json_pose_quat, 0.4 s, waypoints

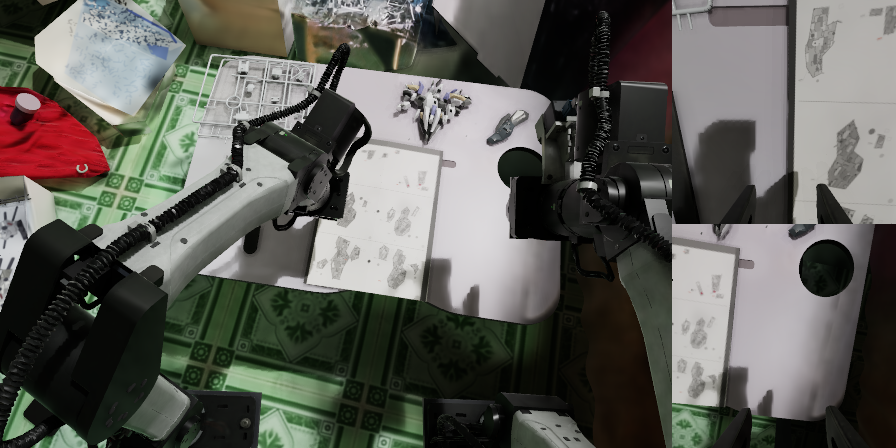R 266 -227 168, 33 0 -94, 0 -100 0, 46. L 320 48 51, 24 -3 -97, -13 -99 0, 38. Camera 57 -1 716, 32 2 -95, 3 -100 -1
{"right": {"position": [0.266, -0.227, 0.168], "rotation": [0.001, -0.986, -0.002, -0.167], "gripper": 0.046}, "left": {"position": [0.320, 0.048, 0.051], "rotation": [0.009, 0.990, -0.066, 0.123], "gripper": 0.038}}

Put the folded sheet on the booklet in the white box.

{"right": {"position": [0.265, -0.227, 0.167], "rotation": [0.001, -0.986, -0.002, -0.166], "gripper": 0.048}, "left": {"position": [0.320, 0.046, 0.041], "rotation": [0.009, 0.990, -0.068, 0.122], "gripper": 0.039}}
